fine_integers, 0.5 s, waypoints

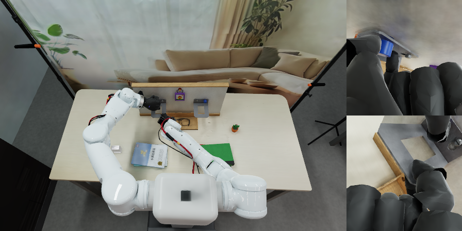R 550 115 159, 95 31 1, -1 -2 100, 1, tips 2 -147 181, 1 -156 181, -20 -127 109, -5 -129 101, 11 -124 92. L 618 174 192, 59 0 -80, 0 -100 0, 15, tips -19 126 187, -23 150 181, -34 122 110, -15 126 104, -3 128 97. Camera -146 24 1277, 52 2 -85, 1 -100 -2
54985,11524,15923,10466,14223,14548,80,187,-14726,18076,148,-15565,18146,-1976,-12712,10940,-494,-12896,10091,1096,-12424,9228,61783,17350,19173,29814,-29,9829,1529,-1915,12558,18662,-2317,15009,18150,-3359,12237,10993,-1479,12594,10434,-295,12837,9719

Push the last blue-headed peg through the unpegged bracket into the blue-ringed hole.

54977,11563,15945,10501,14262,14540,0,129,-14762,18084,139,-15591,18164,-1976,-12712,10940,-494,-12896,10091,1096,-12424,9228,61987,17370,19549,29786,-7,9875,1067,-1948,12534,18677,-2347,15054,18182,-3361,12238,10992,-1480,12595,10433,-292,12836,9724
